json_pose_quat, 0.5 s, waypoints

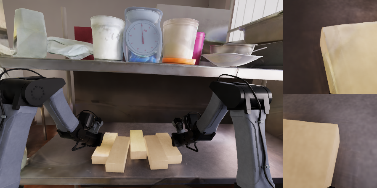R 450 -224 28, 74 31 -59, 29 -95 -13, 0. L 449 181 20, 72 -31 -62, -29 -95 14, 0. Camera -235 0 441, 98 -5 -20, -4 -100 4
{"right": {"position": [0.450, -0.224, 0.028], "rotation": [0.125, -0.887, -0.101, -0.433], "gripper": 0.000}, "left": {"position": [0.449, 0.181, 0.020], "rotation": [0.125, 0.895, -0.103, 0.416], "gripper": 0.000}}

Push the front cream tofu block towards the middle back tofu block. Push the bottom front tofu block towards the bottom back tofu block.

{"right": {"position": [0.436, -0.192, 0.026], "rotation": [0.145, -0.886, -0.109, -0.426]}, "left": {"position": [0.451, 0.146, 0.024], "rotation": [0.135, 0.891, -0.095, 0.424]}}
